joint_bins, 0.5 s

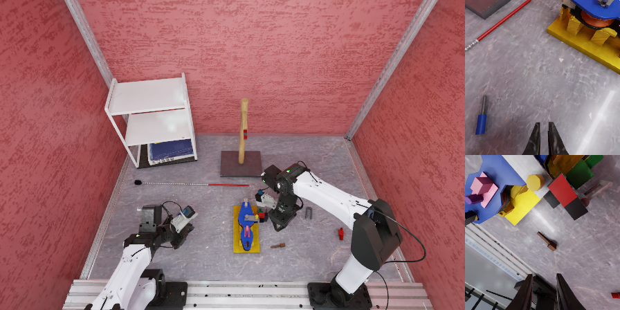R joints 37 99 78 -78 -11 -11, 198 -114 119, -24 5 -97, 71 -67 -22, 26. L joints 1 50 17 -24 35 42, 208 213 71, 46 -56 -68, -78 -63 -2, 9. Camera -116 57 901, 63 0 -77, 1 -100 1

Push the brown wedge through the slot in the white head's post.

128 96 86 147 127 60 75 125 128 129 128 126 127 23
